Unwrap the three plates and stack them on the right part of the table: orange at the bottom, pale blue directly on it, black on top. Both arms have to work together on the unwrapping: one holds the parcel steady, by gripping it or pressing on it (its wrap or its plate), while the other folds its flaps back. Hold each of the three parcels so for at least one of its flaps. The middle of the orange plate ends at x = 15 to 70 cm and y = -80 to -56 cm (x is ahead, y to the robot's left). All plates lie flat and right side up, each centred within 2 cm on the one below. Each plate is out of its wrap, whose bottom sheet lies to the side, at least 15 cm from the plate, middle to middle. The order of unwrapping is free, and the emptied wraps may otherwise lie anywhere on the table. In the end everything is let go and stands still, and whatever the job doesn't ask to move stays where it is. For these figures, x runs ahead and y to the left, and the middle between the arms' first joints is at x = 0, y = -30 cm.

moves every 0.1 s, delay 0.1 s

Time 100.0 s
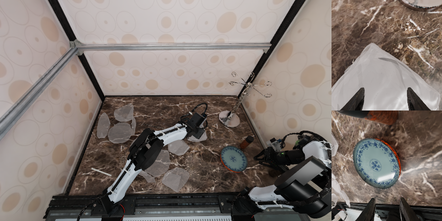C550 R621672309460589521577545456032 L560690366546575548571501430063

L502513488494499505500
R486499509502507503500 L493513491494499505500
R473497518503513505500 L492513492495500505500
R452495530506522509508 L494505494495500505500
R436493539509529512508 L496497495495500505500
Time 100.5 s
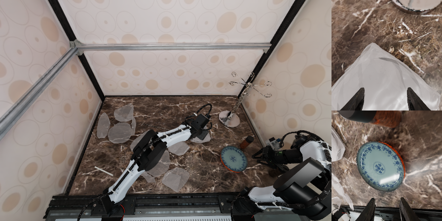C550 R615672313460588526573548451035 L563690364545575548572501430063

R431492546511536513517 L496481495495500505500
R432490552513541515513 L495467495496501504500
R437489557514545515520 L481463497499503501479
R439488562516549515514 L470462502503506496479
R438487566518552513520 L456467505507509492464
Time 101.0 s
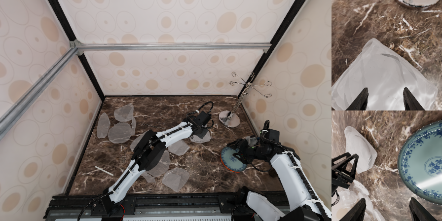C550 R585670325461579547550561439065 L558689361539582541571502429043

R438484571521556512514 L451461516511511486474
R448480569523555511528 L456463522514511484470
R462476565525553510521 L467465523515512484483
R491477550521544509511 L491462516514511485500
R510472538519533508500 L508456512513509487500
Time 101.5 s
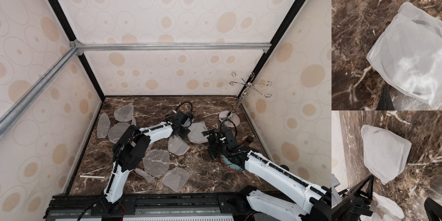C550 R559674340481573566523568431099 L534692364546579540566499425000

R515468527517522507500 L519451509513508488500
R510476518512514504500 L518451507512506489500
R507482512509509502500 L514454507510504490500
R506484510508507501500 L512455507509503491500
R504486508507505501500 L509460506508503492500
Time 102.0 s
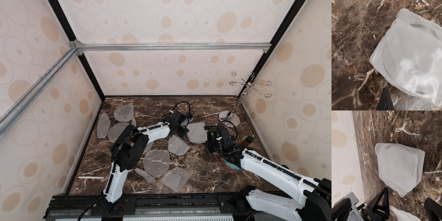C550 R562669346490565575508576436099 L537687365553574542563499422000

R503490505505503500500 L507472505506502494500
R501494503503501500500 L504486503503501497500
R500498501 L501499502
L499503501
L499503501
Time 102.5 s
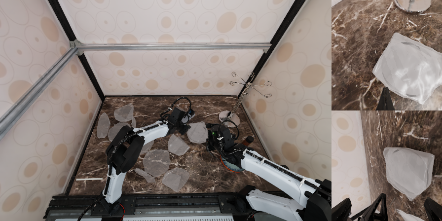C550 R563666348492561579506579439099 L539679366558568545561500421000

R499501499 L499503501
L499503501
L499503500
R499501499 L499504500
L499505499
L499505499
L499505499
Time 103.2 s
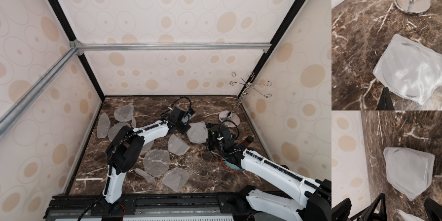C550 R563666348492561579506579439099 L539678367558568545561500421000

L499505500
R500502499 L499504500
R500502499 L499504500
R499502499 L500504500
R503512502499501500500 L511509505
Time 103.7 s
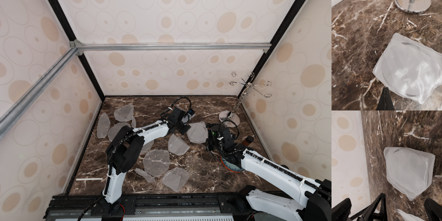C550 R563666348492561579506579439099 L539679366558569544561500421000

R507521506 L521514510500501500500
R507531506 L525520512
R506539503 L523525508
R501538500 L514526504
R499532501 L507524504
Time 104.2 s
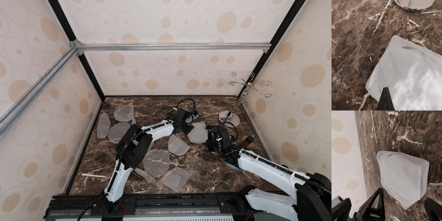C550 R564675348493563577507578437099 L546688369558570542559500419000

R499520503 L501519503
R500511502 L497517501
R500505502 L495518498
R501506500 L494517497
R502508498 L495516497
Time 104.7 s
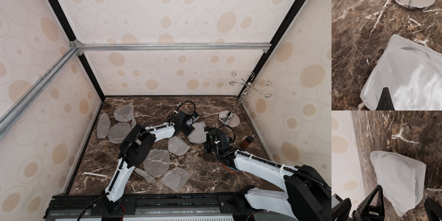C550 R564678350492561579506579439099 L548690371560567544559501419000

R503509497 L494516497498499503500
R503509497 L493517496498499503500
R502506499 L493517496498499503500
R501503500 L494516496498499503500
L494515496497499503500
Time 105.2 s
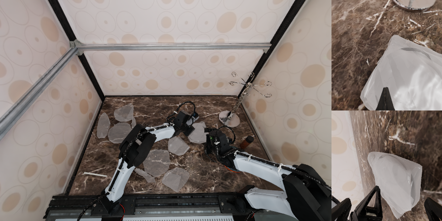C550 R564680349492562578506579439099 L548690371561566545559501419000

L494514496497499503500
L494513496497499503500
L495512495497500503500
L495511495497500503500
L495511496497500503500
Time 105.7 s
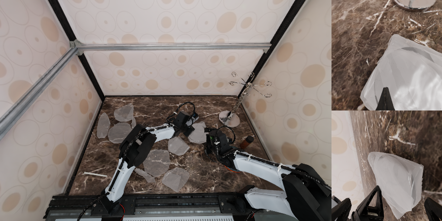C550 R564680349492561579506579439099 L548691371560566545559501419000

L495510495497500503500
L496510495497500503500
L496509495497500503500
L496508496497500503500
L496508497497500503500
L497507497497500503500
L498506497
L498506497
L498506498
L497505498
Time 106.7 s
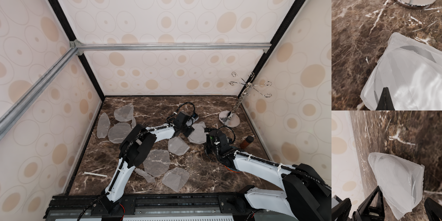C550 R564680349492561579506579439099 L548691370560567544559501419000

L498505498
L498505498
L498505498
L498505498
L498505498
L498505498
R497501505 L498506498
R494501510 L499506497
R491500516 L499506497
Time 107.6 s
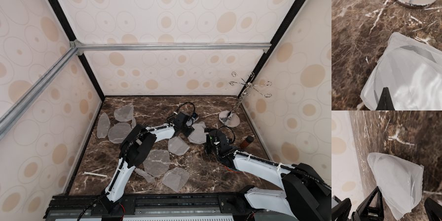C550 R564682349493564577507577437099 L548691370560567544559501419000

R488492522503501502500 L498506498
R485485526505501503500 L498506498
R485484526505501503500 L498506498
R491476524505501503500 L498506498
R497469521505501503500 L498506498
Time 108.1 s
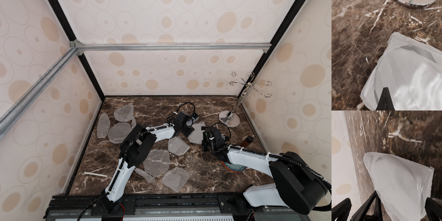C550 R562684355494565576508576435099 L547691370560567544559501419000

R507455522505501503500 L498506498
R516443526506501503500 L499506497
R528438534508500503500 L499506497
R536441538508499503500 L499507496
R540465537506497502500 L499506497
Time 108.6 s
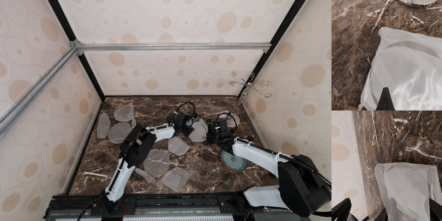C550 R572670364497563577503577437099 L547692371559567545560501420000

R542487533502495501500 L499505497
R537511526501494500500 L499505497
R532523523501493501500 L500505496
R520522519504493501500 L500506496
R512521516506493501500 L500506496
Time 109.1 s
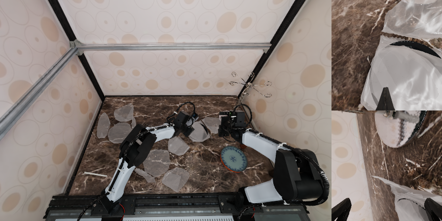C550 R592676373496566575502575434099 L547692371559567545560501420000

R502510512506494500500 L499506497
R498498511507496500500 L499505497
R491479509507496500500 L502498499
R487470505506497500500 L505491501
R472468498505483501500 L504477501
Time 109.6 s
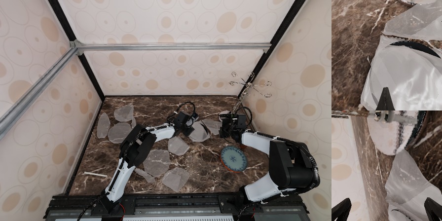C550 R593681374493565575504576435099 L547691371558569544560501420000

R458465493505468501500 L503463500
R448469489505453501500 L495451501494496491500
R442476485504443502500 L489438504488491483500
R439482481504439502500 L482429507478484473515
R440487478503438502500 L476422514471478466515
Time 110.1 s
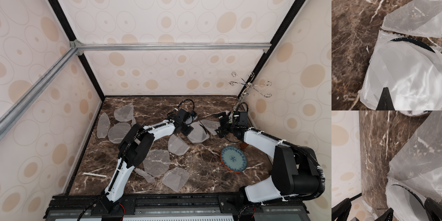C550 R577673370457563565533578446099 L541690367554577533566486426003

R447494477502446502500 L476415519466474462535
R456495477501454503500 L480408520465472461524
R469495480501469503500 L489396521466473461536
R479493485501481503500 L495389521468475462524
R487493490501489503500 L500395519475480466540
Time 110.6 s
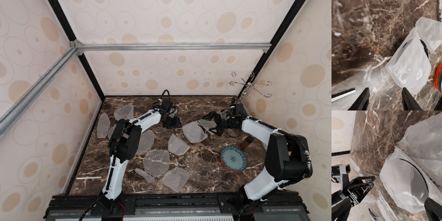C550 R565673364432563537554578468099 L524682370562577512578439486062

R490493495501494503500 L501410515479485472535
R491492499501496503500 L507430510490492478521
R492492500501497503500 L512443510500497482500
R494492501501497502500 L515450510508500485500
R496494502 L516450515513502486500
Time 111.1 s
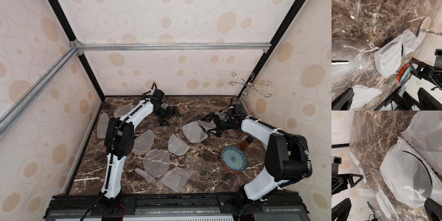C550 R563672363429561534554579471099 L519671370570571501569431520096

R498497501 L516451518516502487500
L516450520517502487500
R500502499 L515453520518502488500
R500502500 L512458519517502489500
L509466516515501492500
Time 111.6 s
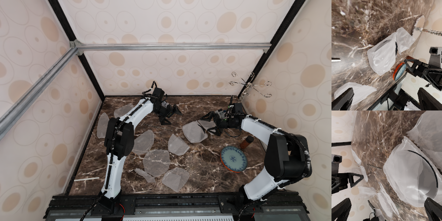C550 R563671363428561533554579472099 L522666372575566502565426517096

L506472513513501494500
L505478511511500496500
L503486508508500497500
L502496505504500499500
L500503503
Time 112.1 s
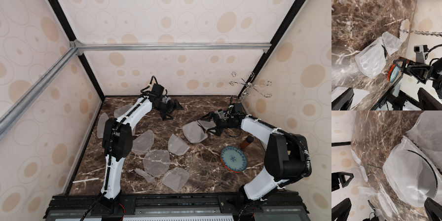C550 R563671363428561533554579472099 L523658375579561509561421508096

L499505501
L499506500
L500505500
L500505500
L499505500
L499505500
L499506500
L499505500
L499505500
R492504505 L500505500
R484509510 L500506500
R485517510500501500500 L499506500
R491523510 L499505500
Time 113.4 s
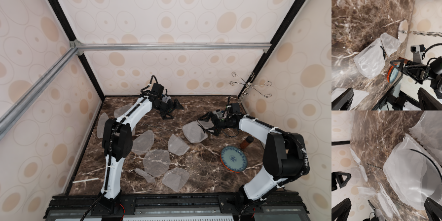C550 R558674364427561531554579472099 L523658375579561509561421508096

R500525508502503500500 L500505500
R502529504501503499500 L500503500
R502523500 L500502500
R502513501
R502507500
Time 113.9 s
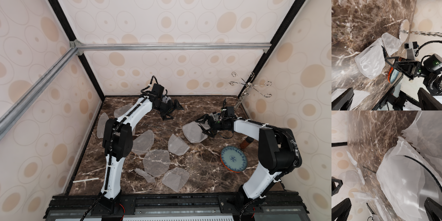C550 R557680366427560533553580472099 L523659375578562509561421508096

R502508498
R497509499
R491509499
R486508501
R484508501
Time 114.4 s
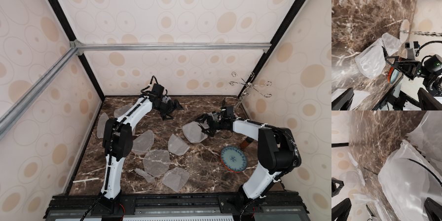C550 R555680367428560534554580473099 L523659375578562509561421508096

R485505502
R485500503
R486491501
R486482500
R480470496
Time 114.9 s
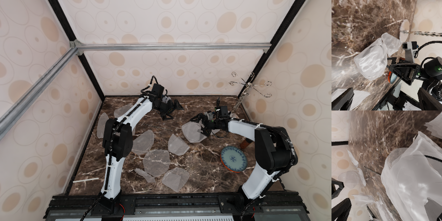C550 R548679367428561533554579472099 L523659375578562509561421508096

R474459492
R464450487
R459446485503502501500
R456457482502503501500
R454470480501504500500
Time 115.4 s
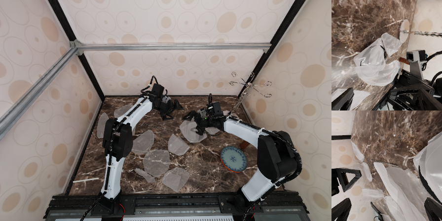C550 R531666361427561531555579474099 L523659375578562509561421508096

R455489480500505500500
R455499481501506500500
R463510487503506501500
R470521490503507501500
R479526496503507502500
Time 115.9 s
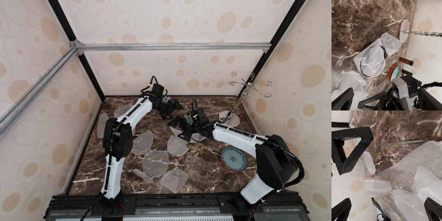C550 R512669349428563528557578473099 L523659375578562509561421508096

R484529501503506502500
R492517505503505502500
R496504509504504502500
R506483512504503502500
R513472513504503502500
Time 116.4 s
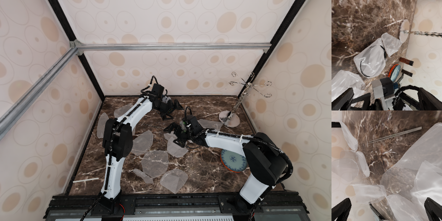C550 R508677348429563530556577470099 L523659375578562509561421508096

R539471516503501502479
R562469520504500502479
R580473520505498502467 L511506499
R585484511503495501478 L523512498
R583494502501492500467 L544524496
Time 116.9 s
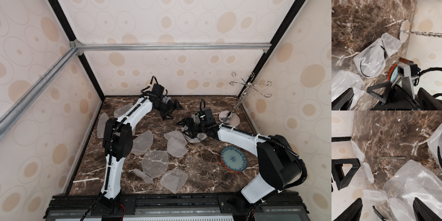C550 R533670359430561537553579469057 L525660375578562509561421509096

R580498497500490500478 L561534495
R578495497501489501467 L559536497
R576489500503488502477 L549531501
R563490501503488502476 L526513509502496499500
R550496496501488502487 L511496515505495498500
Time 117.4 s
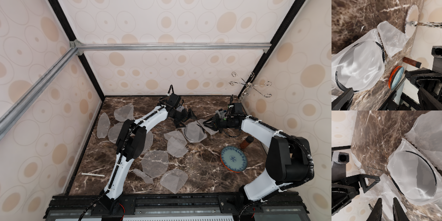C550 R569669365431562537554578470002 L546675368577564503564423510096

R525499489499490502500 L502486517506495497500
R504498486499491503500 L501486515505497497500
R495496487499493503500 L501487512504498497500
R495495492500495503500 L500488510504499498500
R497494495500497503500 L501490508504499498500
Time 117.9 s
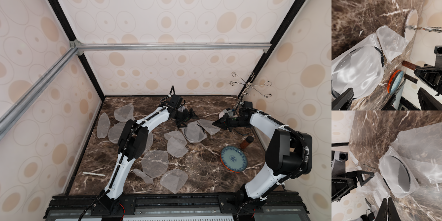C550 R576670363429563531557578473000 L547673371577563508562422510096

R497494497501498503500 L501493505
R498495498501498503500 L501497502
R499496499 L500498500
R500497500 L500498500
hold
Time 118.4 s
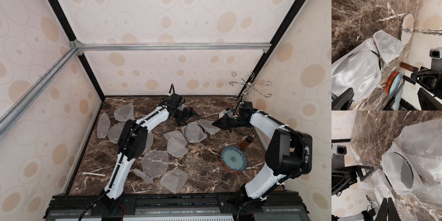C550 R575668362426560529555580475000 L547672372578562509561421508096

hold
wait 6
L500507501
L500515502
L500524502
L499535500
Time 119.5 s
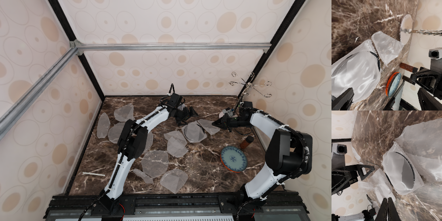C550 R575668362426560529555580475000 L547672373579560511560420506096

L498543498497501502500
L498547497496501502500
L499540497496501502500
L498533496497501502500
L498524496497501502500
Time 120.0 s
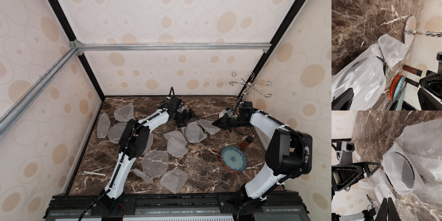C550 R575668362426560529555580475000 L547679374579560511560420507096

L498521496497501502500
L503521494497501502500
L509521492497501502500
L514520491497501502500
L516517491497500502500
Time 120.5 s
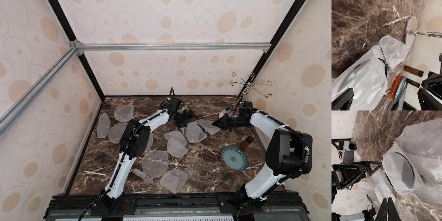C550 R575668362426560529555580475000 L548681374579561511560420506096

L520512490497500501500
L522507491
L520498490
L517490490
L515479485497499502500
